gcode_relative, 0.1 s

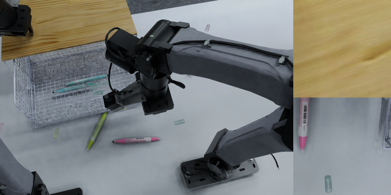R 170 -91 137, 12 -4 -99, 99 1 12, 43. L 431 202 199, 36 -11 -93, -30 -96 0, 27. Camera -124 -4 703, 48 -11 -87, -23 -97 0

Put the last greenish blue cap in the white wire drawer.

T1 G91 G1 X-0.4 Y-11.9 Z-6.1 A-0.1 B0.8 C-0.1 S43.8
T2 G91 G1 X0.0 Y0.0 Z0.0 A0.0 B0.0 C0.0 S27.3
